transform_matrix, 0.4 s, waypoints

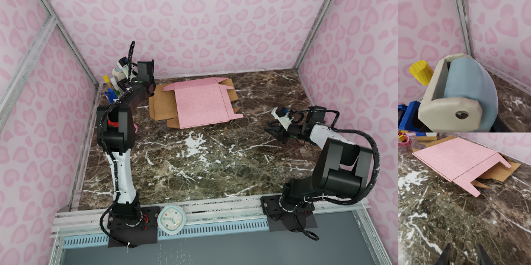R 299 -279 104, 56 66 -50, 77 -64 0, 32. L 568 348 175, 57 75 -34, 75 -64 -17, 49. Camera -164 39 869, 52 -2 -85, -8 -100 -3
right matrix: 0.322 0.766 0.557 0.299 0.380 -0.643 0.665 -0.279 0.867 -0.003 -0.498 0.104; gripper: 0.032
left matrix: 0.346 0.746 0.569 0.568 0.151 -0.643 0.751 0.348 0.926 -0.174 -0.335 0.175; gripper: 0.049

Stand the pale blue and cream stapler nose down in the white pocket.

right matrix: 0.324 0.766 0.556 0.299 0.379 -0.643 0.665 -0.279 0.867 -0.004 -0.499 0.104; gripper: 0.031
left matrix: 0.262 0.788 0.556 0.566 0.147 -0.603 0.784 0.355 0.954 -0.124 -0.274 0.207; gripper: 0.006
